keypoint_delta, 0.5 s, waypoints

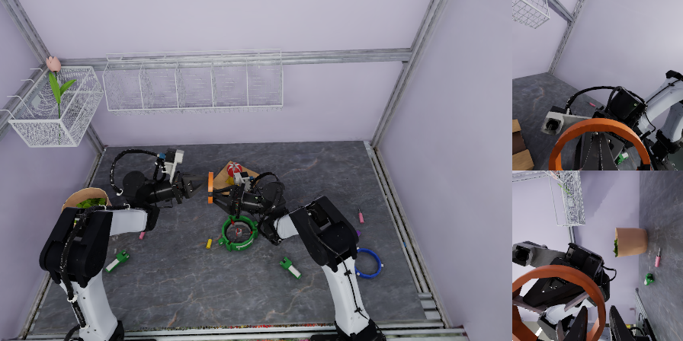R -132 728 491, -98 -10 17, -11 99 -10, 22. L -145 666 505, 97 -11 21, 13 -49 -86, 1. Camera 888, 0 78 63, 100 1 0

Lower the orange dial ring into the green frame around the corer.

R519501495500493497499501498 L500499500499501502500496495
